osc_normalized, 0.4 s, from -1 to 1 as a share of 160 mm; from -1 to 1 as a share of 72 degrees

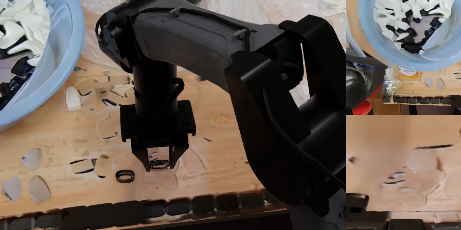R 255 -31 44, -39 -1 -92, 0 -100 1, 33. L 274 282 310, 44 2 -90, 3 -100 -1, 92. Camera 2 3 699, 45 -9 -89, -11 -99 4

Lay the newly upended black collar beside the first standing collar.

[0.148, 0.060, -0.134, 0.036, -0.094, 0.015, 0.54, 0.000, 0.000, 0.000, 0.000, 0.000, 0.000, -1.00]
